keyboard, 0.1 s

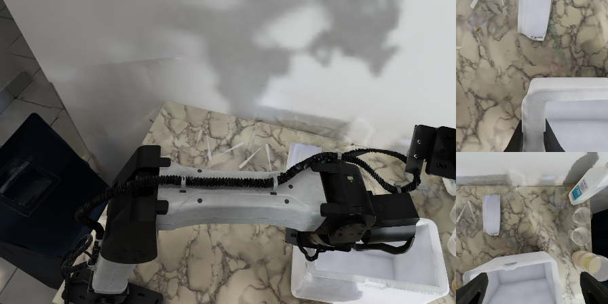R 327 439 295, 14 86 49, 96 1 -29, 94. L 148 596 260, 4 93 37, 99 1 -15, 17. Camera 759, 0 81 59, 100 0 0

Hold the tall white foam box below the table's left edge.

L> x13
